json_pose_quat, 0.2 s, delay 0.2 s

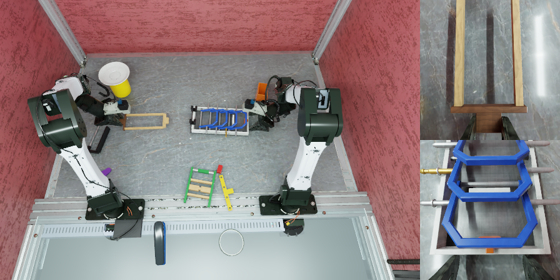R 346 -211 24, 6 64 -77, 100 -9 0, 71. L 341 324 57, 2 -50 -87, -100 -1 -2, 25. Camera -195 -17 917, 46 -2 -89, -3 -100 0
{"right": {"position": [0.346, -0.211, 0.024], "rotation": [0.230, -0.695, -0.633, -0.252], "gripper": 0.071}, "left": {"position": [0.341, 0.324, 0.057], "rotation": [0.175, 0.685, -0.682, 0.189], "gripper": 0.025}}

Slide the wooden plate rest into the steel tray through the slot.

{"right": {"gripper": 0.070}, "left": {"position": [0.376, 0.292, 0.050], "rotation": [0.186, 0.660, -0.705, 0.180], "gripper": 0.000}}
